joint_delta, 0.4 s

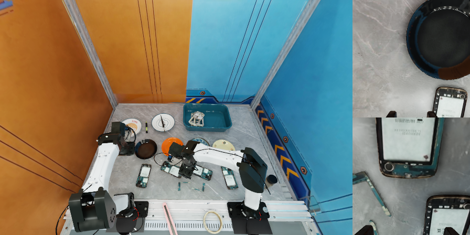R joints 60 109 83 -64 0 -7, 172 1 68, -1 -1 -100, 92 -39 0, 59. L joints 6 71 58 -60 2 5, 257 325 141, 32 0 -95, 1 -100 0, 27. Camera -125 64 874, 65 0 -76, 1 -100 0

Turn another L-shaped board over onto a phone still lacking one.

R516365396468499462499 L500500500500500500501
